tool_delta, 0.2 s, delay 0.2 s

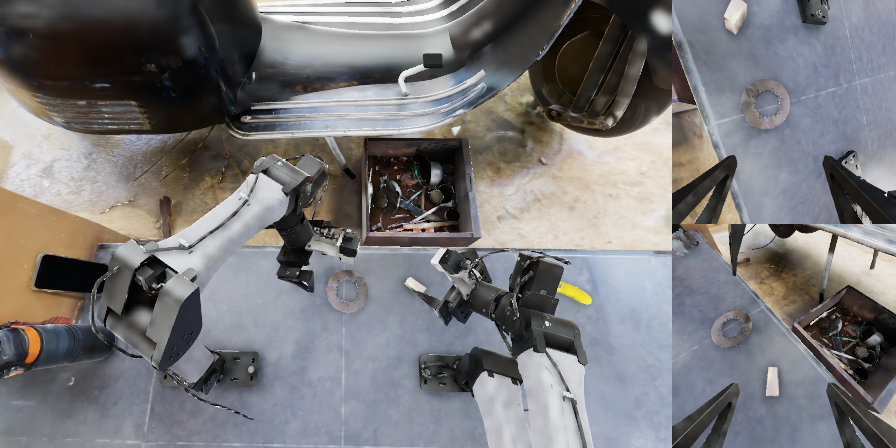R 196 678 98, -59 66 46, 63 2 78, 91. L -44 673 115, 31 82 -47, -29 -39 -87, 91. Camera 775, -1 95 30, 100 1 0

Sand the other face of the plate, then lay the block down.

R503501500500502499501 L500500500500500500501
